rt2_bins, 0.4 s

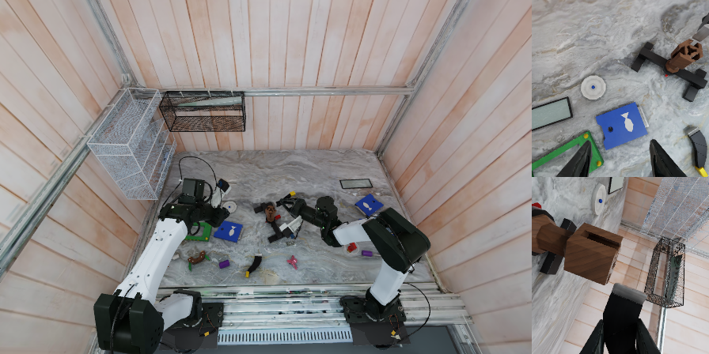R 360 -19 127, 59 79 -17, -16 32 93, 27. L 299 213 178, 50 -35 -80, -58 -82 0, 52. Camera -117 59 880, 63 -1 -78, -2 -100 0

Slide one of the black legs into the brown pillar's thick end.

0 124 131 128 128 127 125 223 128 128 128 128 128 128 112
